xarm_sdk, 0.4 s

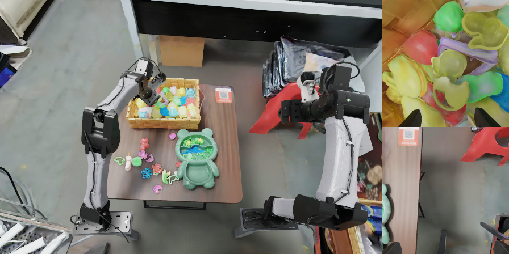R 280 -355 314, 48 0 -88, -2 -100 -1, 92. L 527 157 74, 37 -11 -92, -66 -73 -18, 54. Camera -120 9 933, 49 -3 -87, -3 -100 2
right.set_servo_cartesian([280.3, -355.0, 314.0, -179.4, -28.9, -1.2])
right.set_gripper_position(849)
left.set_servo_cartesian([527.5, 157.5, 74.0, -169.2, -20.0, -45.7])
left.set_gripper_position(500)

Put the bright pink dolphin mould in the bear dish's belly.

right.set_servo_cartesian([280.2, -355.0, 314.1, -179.4, -28.9, -1.2])
right.set_gripper_position(850)
left.set_servo_cartesian([428.9, 160.1, 140.7, -178.7, -13.9, -22.9])
